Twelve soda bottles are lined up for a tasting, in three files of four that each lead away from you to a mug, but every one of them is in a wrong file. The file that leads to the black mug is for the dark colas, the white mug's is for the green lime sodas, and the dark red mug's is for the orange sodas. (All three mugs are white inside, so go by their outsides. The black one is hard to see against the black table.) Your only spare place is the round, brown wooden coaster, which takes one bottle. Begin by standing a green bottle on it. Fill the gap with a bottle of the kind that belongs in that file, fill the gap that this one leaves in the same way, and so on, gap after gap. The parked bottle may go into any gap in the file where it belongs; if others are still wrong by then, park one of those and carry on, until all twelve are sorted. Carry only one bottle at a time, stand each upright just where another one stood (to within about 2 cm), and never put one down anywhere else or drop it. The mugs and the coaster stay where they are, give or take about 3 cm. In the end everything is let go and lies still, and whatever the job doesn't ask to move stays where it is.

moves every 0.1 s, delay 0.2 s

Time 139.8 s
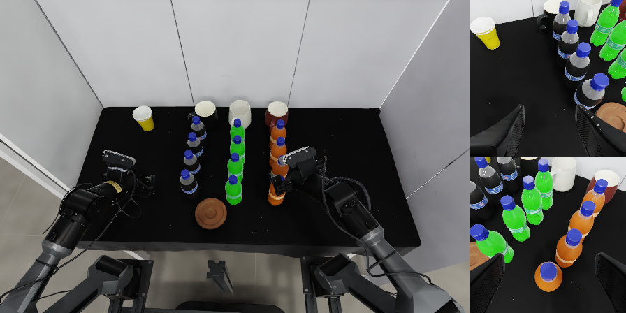C559 R541674348471566569593501537090 L434678345522571567595500469051

R556520498492524498500
R548519498492520498500
R529519496492512498500
R515519495492506498500
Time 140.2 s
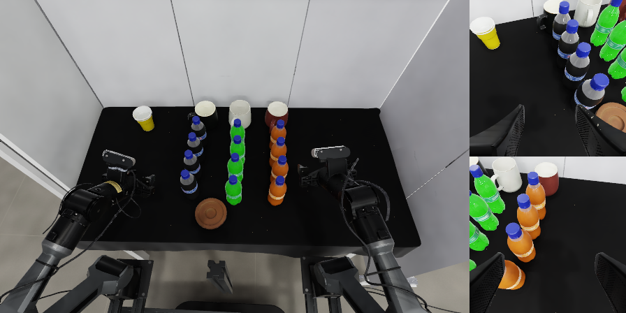C559 R560674349492566575600502509090 L434678345522571567595500469051

R506519494492502499500
R503519494492501499500
R503519494492501499500
R502519494492500499500
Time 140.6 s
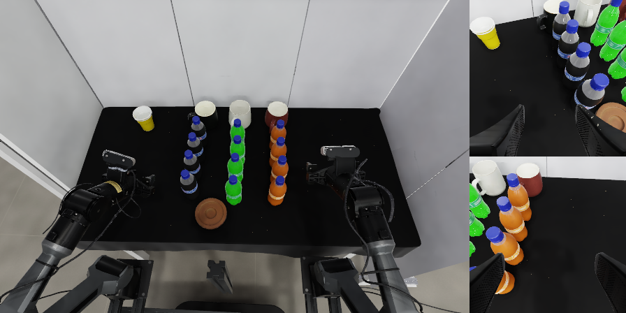C559 R564674350496566575600501504090 L434678345522571567595500469051

R501516495493500499500
R501510497495500499500
R500505498
R499503500
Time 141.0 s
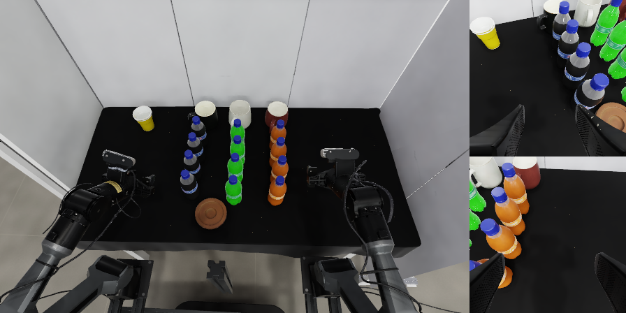C559 R564677348497570571600501504090 L434678345522571567595500469051

R499502500
hold
hold
hold
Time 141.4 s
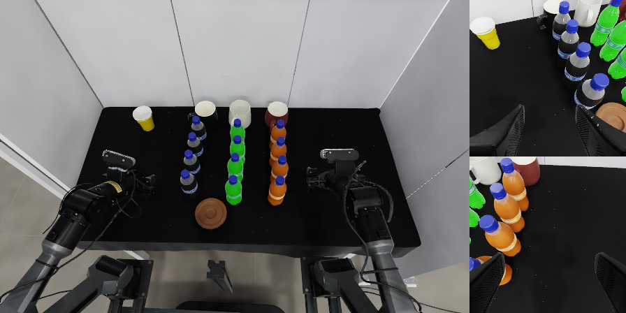C559 R564678348497571571600501503090 L434678345522571567595500469051

hold
hold
hold
hold
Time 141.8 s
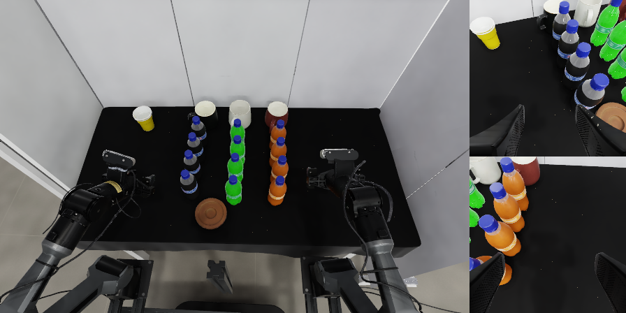C559 R564678348497571571600500503090 L434678345522571567595500469051

hold
hold
hold
hold
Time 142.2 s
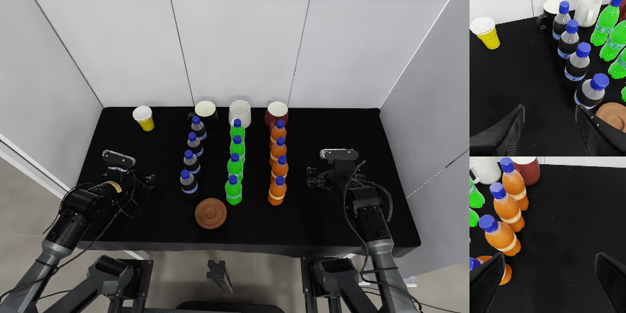C559 R564678348497571571600500503090 L434678345522571567595500469051

hold
hold
hold
hold
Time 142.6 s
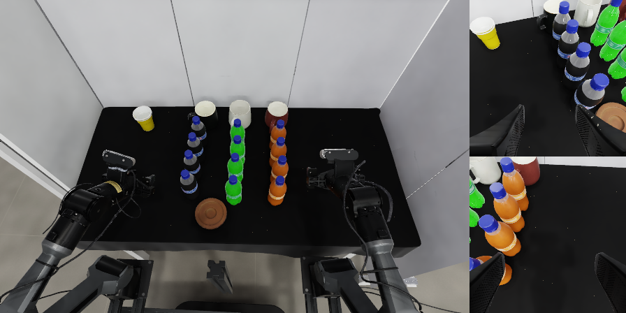C559 R564678348497571571600500503090 L434678345522571567595500469051

done
